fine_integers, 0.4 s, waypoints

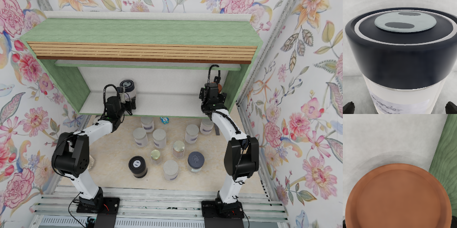R 549 -287 281, 88 -33 -35, -34 -94 2, 94. L 543 233 228, 97 -6 -22, -6 -100 -1, 94. Camera -116 -58 891, 63 2 -78, 3 -100 0
54921,-28717,28118,23867,-4045,16469,9357,54286,23286,22848,24237,-846,19407,9406

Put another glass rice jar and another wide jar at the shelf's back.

41488,-29588,26320,24169,-4716,15616,9460,41172,20540,23444,25681,1323,19158,9460
